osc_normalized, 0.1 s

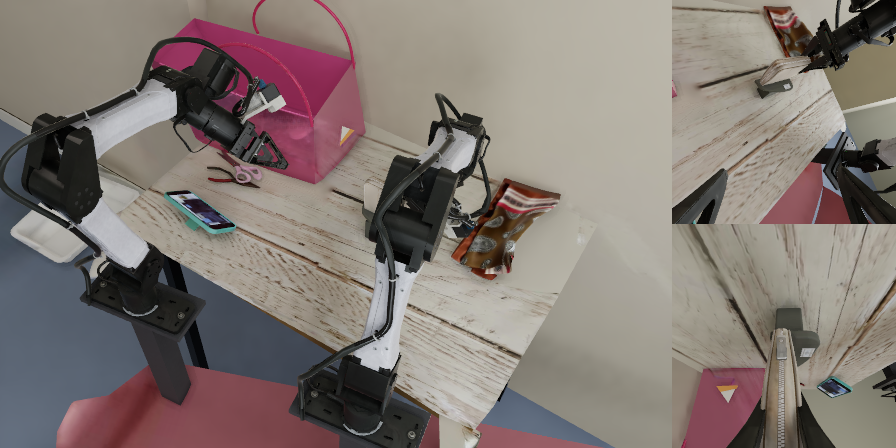R 386 -131 121, 5 46 -88, -99 11 -1, 18. L 278 102 226, 29 -73 -62, -51 -66 55, 91. Camera -449 -423 1064, 58 31 -75, 48 -88 1

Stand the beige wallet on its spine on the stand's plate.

[0.000, -0.003, -0.001, 0.000, 0.000, 0.000, 0.93, 0.000, 0.000, 0.000, 0.000, 0.000, 0.000, -1.00]
